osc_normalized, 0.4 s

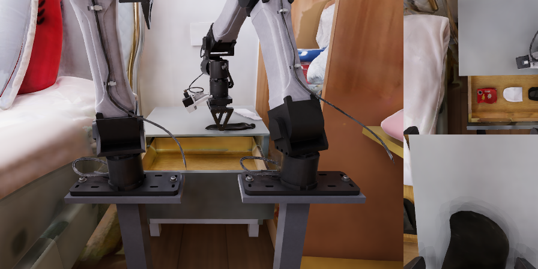R 355 -27 344, -1 0 -100, 99 12 -2, 76. L 270 201 638, 47 -1 -88, -3 -100 0, 92. Camera -409 -1 594, 93 4 -35, 3 -100 -3

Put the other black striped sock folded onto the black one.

[0.000, -0.004, 0.000, -0.008, 0.002, -0.003, -0.39, 0.000, 0.000, 0.000, 0.000, 0.000, 0.000, -1.00]
